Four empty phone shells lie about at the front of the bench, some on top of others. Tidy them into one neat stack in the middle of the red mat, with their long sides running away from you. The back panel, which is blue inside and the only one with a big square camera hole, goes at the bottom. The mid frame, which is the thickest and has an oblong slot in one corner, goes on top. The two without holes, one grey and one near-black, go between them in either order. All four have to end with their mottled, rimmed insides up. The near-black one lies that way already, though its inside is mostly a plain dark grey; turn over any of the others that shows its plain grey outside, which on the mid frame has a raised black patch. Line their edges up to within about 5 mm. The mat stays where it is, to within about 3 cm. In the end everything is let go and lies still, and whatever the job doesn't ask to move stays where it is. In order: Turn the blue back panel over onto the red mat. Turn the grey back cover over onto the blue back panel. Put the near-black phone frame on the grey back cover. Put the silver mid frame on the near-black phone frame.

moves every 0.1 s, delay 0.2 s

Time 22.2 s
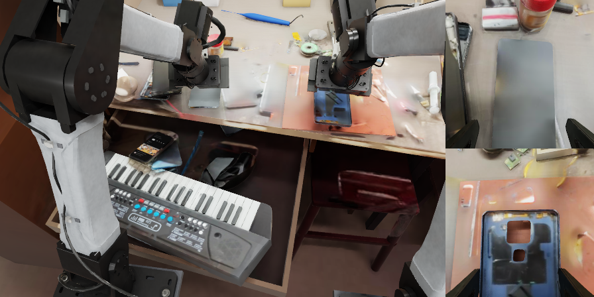C554 R553628383503587549599505485079 L478632397504580560600498496091

R509503504501499495490 L504490508503501502500
R509503504501499496490 L503491507
R507502502500499496490 L502495504
R506501501500500497490
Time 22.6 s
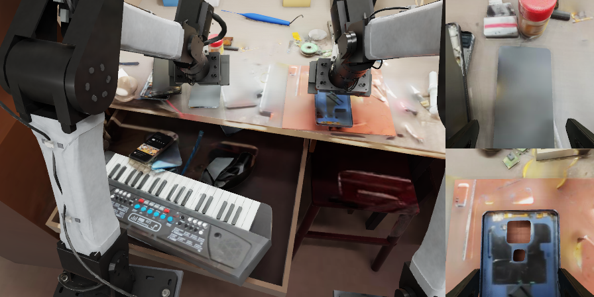C554 R553629383504587550599503487079 L478630399503579561600500495091

R505500501
R505499501
R505499501
R505499501
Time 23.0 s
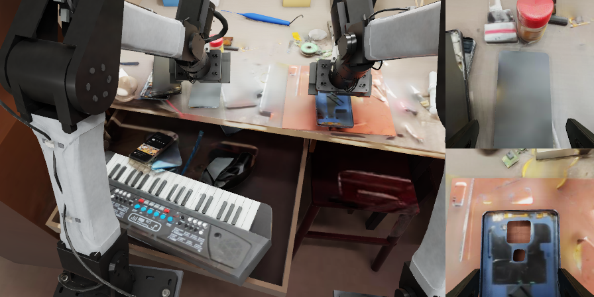C554 R554630384505587549599502488079 L479630399502578562600501495091

R504499501
R503499501
hold
hold
hold
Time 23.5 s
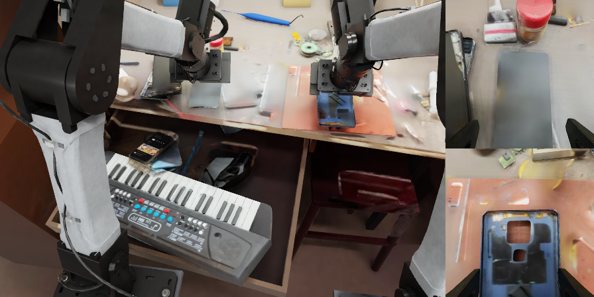C554 R555630384506587549599500487079 L479630399502578562600501495091

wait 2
R502502506 L500504500500500500496
R504505511 L501509500
R506507513 L501513500
R505508512 L501515499
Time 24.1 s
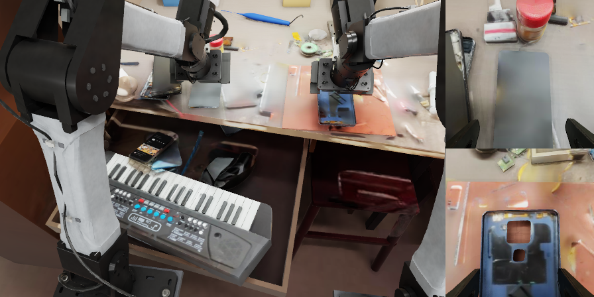C554 R555630385507586550599500487079 L479630399502579562600501495089

R503506511 L500515498
R502504509 L499516495
R500502505 L498514494
R498503503 L497515492
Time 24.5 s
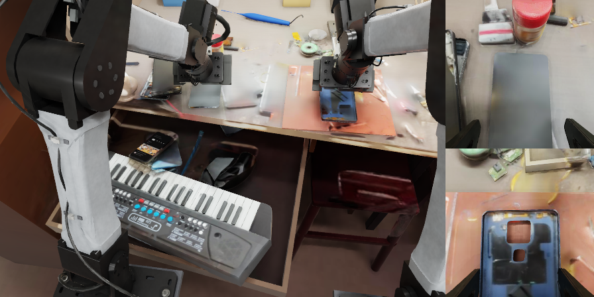C554 R558632389508587549599499486079 L480632401503577563600501495088

R497504501 L496517492
R497506501 L496519492
R497506500 L496518491497500501500
R497508499 L496514491497500501500
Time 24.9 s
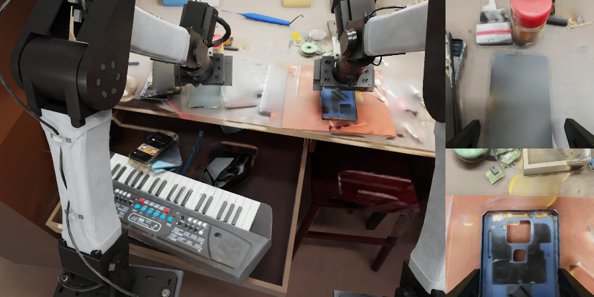C554 R558633390508586550599499486079 L480634402503577564600500495088

R497507498 L496511491
R497506497 L496510492
R497505497 L496510492
R497505497 L496510491
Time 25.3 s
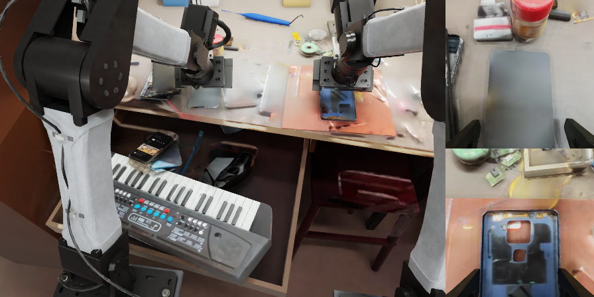C554 R558634391508586550599499487079 L480635401503577563600501495088

R497505497 L497508493
R497504497 L498504497
R497504497
R498504497
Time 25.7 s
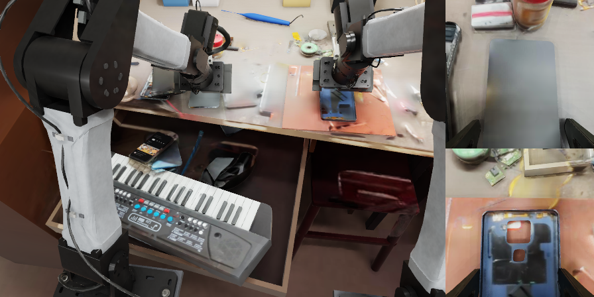C554 R558634391508586550599499487079 L479638399502579562600501495088

R498504497
R499504496
R499504496
R499504496
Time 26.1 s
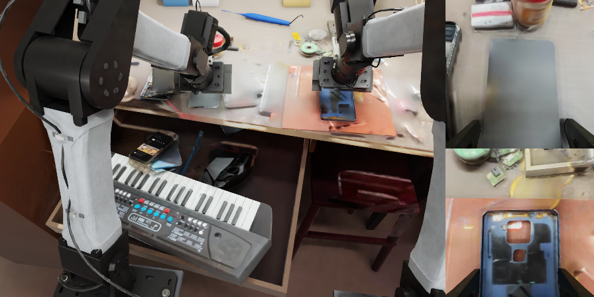C554 R558634391507586551599499487079 L479638399502579562600501494088

R500502498
hold
hold
hold
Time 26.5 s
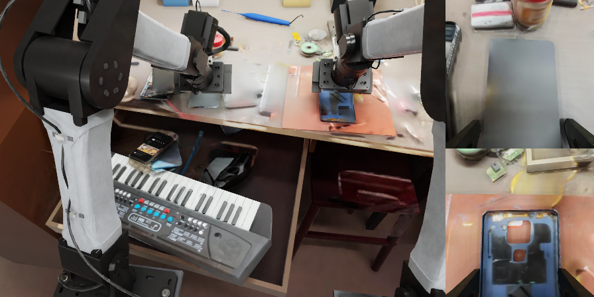C554 R558635391507586550599500487079 L479638399502579562600501494088

R500500499499500499515 L500500500500500500479
R500501499499500499515 L500499500500500500479
R500500500499500499510 L500499500500500500490
L500499500500500500492
L500499500500500500492
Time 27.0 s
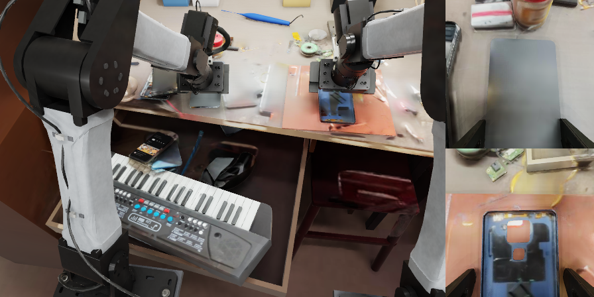C554 R558635390507587550599499487091 L479638399502579562600501494075

R500499502 L500499500500500500492
R500490503502500500500 L500491499
R500481505504500500500 L500482498
R500471506507500500500 L500472497
R500462508509500500500 L500462498
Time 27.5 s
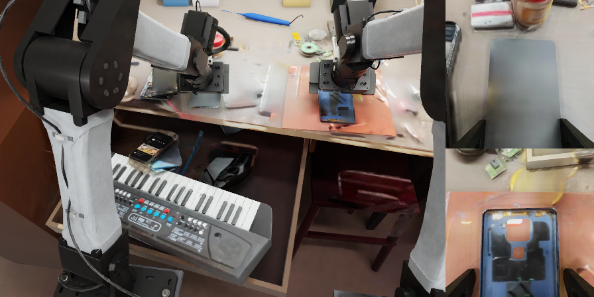C554 R558636390507587549599499487091 L479638399502579561600501494075

R497455508510500504500 L505457501503500495490
R494449508511500508500 L510452505505500490490
R488450507511500515500 L518449506506500482490
R484453506510501521500 L524449504505500476490
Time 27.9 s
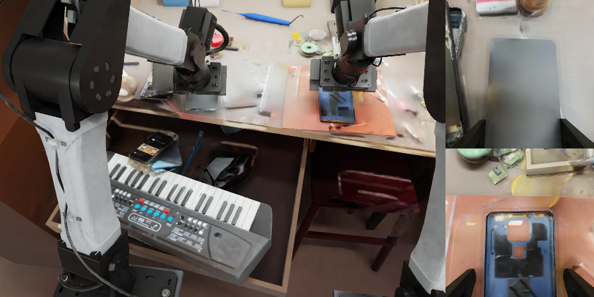C554 R558632390506586551599500488091 L478635394501583556600503494075

R481456504509501526500 L527452501503500472490
R478457502508500529500 L527456498501500470490
R476457501508500530500 L525459496500499468490
R474457500507500531500 L524460494499499468490
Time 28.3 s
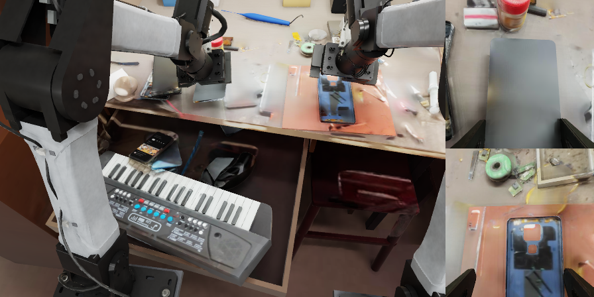C554 R554625391491583555598518488091 L485627394517580557599484493075

R473459498507499531500 L524463490498499468490
R474461496506499531500 L524465489497500468490
R474464494505499531500 L524467488497500468490
R474465493504499532500 L523468487496501469490
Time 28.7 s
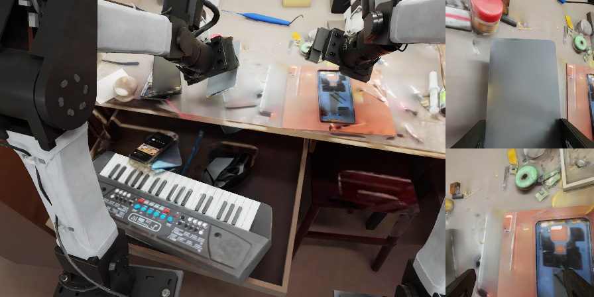C554 R549617392470575558589545489091 L493620392538572557590457494075

R474466492503498532500 L522470486495501469490
R475468491503498532500 L522471486495501469490
R476469490503498531500 L521472485494501469490
R476470489502498531500 L520474484493501469490
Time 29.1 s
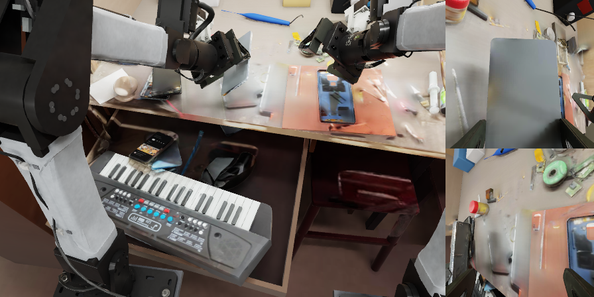C554 R543612392450562561573568491091 L501615390557559557574433494075

R476470488501497532500 L521474484493502469490
R477471488500497532500 L521475483492502470490
R477475486498497532500 L522479482491503471490
R479481486495496530500 L521485482489504473490
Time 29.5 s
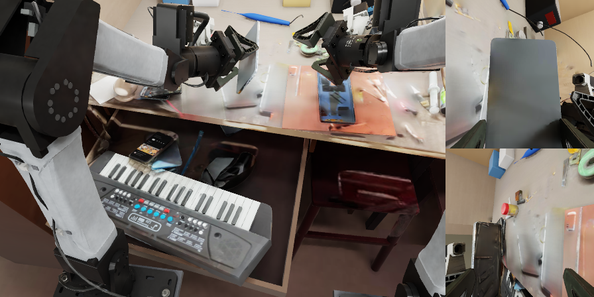C554 R537606392434540564550586497091 L508609388572539558551414494075

R484490487492496523500 L518494484488504480490
R486497489490497520500 L517503486487505484490
R487500490492497518500 L515502488489504485490
R486500491494497516500 L514500489491503486490
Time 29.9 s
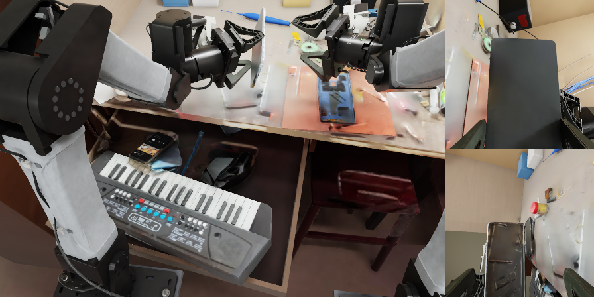C554 R533599391426520564527596501091 L513602385580520557528404495075

R485502491493496515500 L513502490491503488490
R487502491493497511500 L510503492492503491490
R487501491494497511500 L509502493493503492490
R487499492496497511500 L510500493494503491490
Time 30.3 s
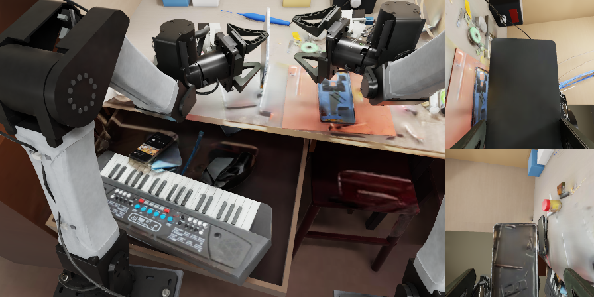C554 R531598390423510563513599500091 L516601383583510555514401498075

R487500493496497512500 L511500492495503490490
R489503493494497509500 L509503493494503493490
R491504493493497506500 L506506496494502496490
R493502494496498503500 L504503498495501498490
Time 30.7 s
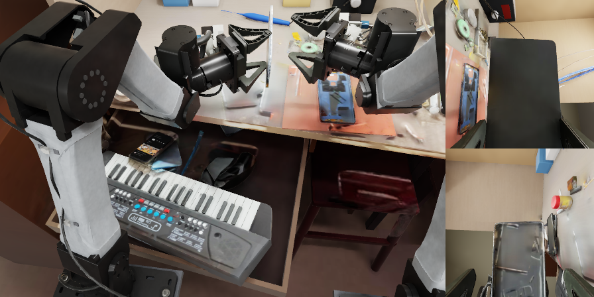C554 R529597390422502563504600501091 L519600382584503554505400498075

R493501494498498502500 L504502498497501499490
R493501494498498502500 L504502498
R493501494498498501500 L503501498
R494500496 L503501498
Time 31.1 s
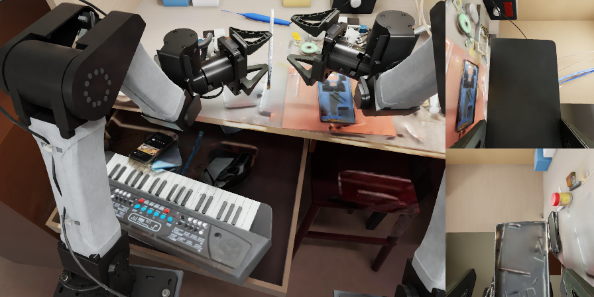C554 R529597389422502562501600498091 L519600382584503554503400501075

R497498497 L501502499
R499497498
R500497499
R500496500
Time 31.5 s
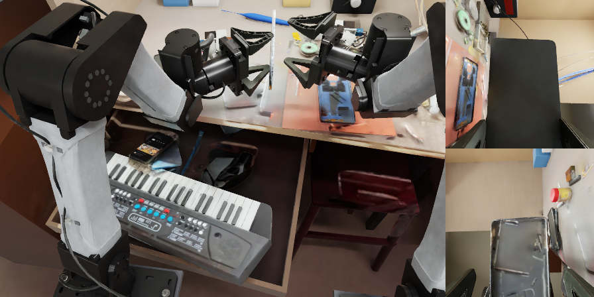C554 R528598388421503561500600496091 L520600381585503553502400503075

R500496500
R500496500
R500495500
R500495500
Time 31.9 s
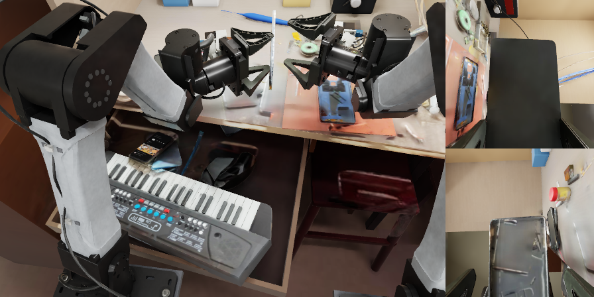C554 R528599388421503561500600495091 L520600381585504553502400503075

R500495500
R500495500
R496496501
R492498502
R489500504501499500500
R489500505
R492500507
R493501509
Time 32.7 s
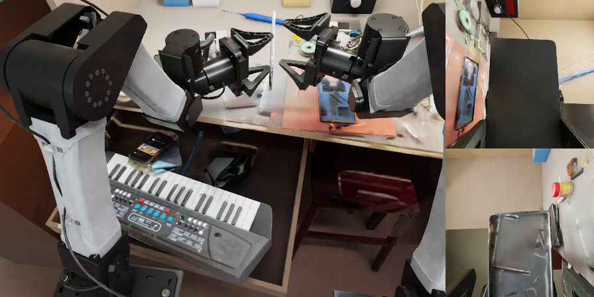C554 R524598387419503559500600495091 L520601381585504553502400503075

R496501510
R497501511501503500500
R496502512501503500500
R496502512501503500500
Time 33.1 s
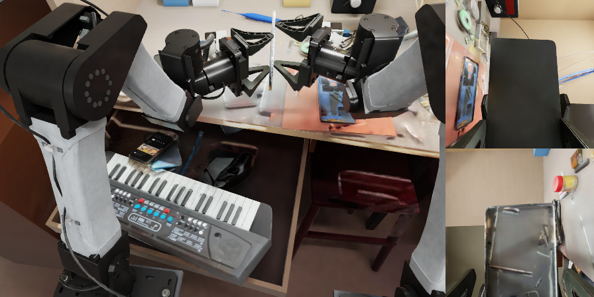C554 R521598387418503557500600495091 L520601381585504553502400503075

R498503511501503500500
R501504511500504500500
R503505511500504500500
R503505511500504500500
